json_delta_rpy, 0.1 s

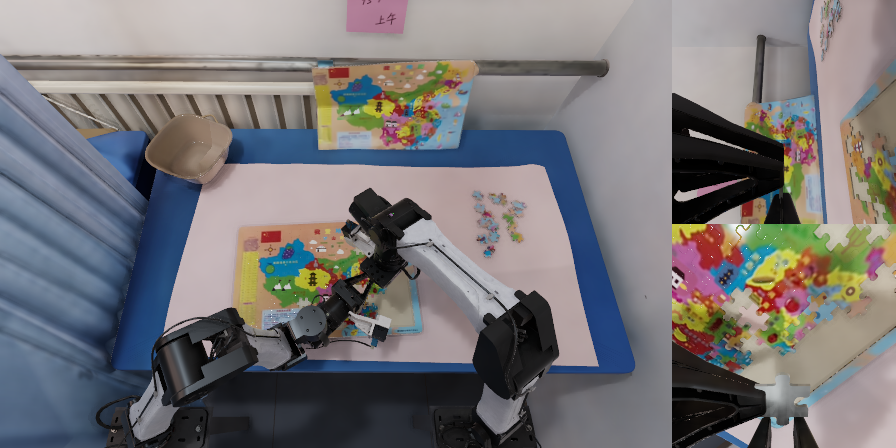R 300 -140 116, -1 0 -100, 71 -71 -1, 15. L 299 -112 105, 70 -72 1, 1 0 -100, 1. Camera 24 -48 904, 45 1 -89, 0 -100 -2

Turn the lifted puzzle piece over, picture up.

{"right": {"grip": 0.20}, "left": {"position": {"x": 0.2, "y": 0.1, "z": 0.3}, "grip": 0.00}}
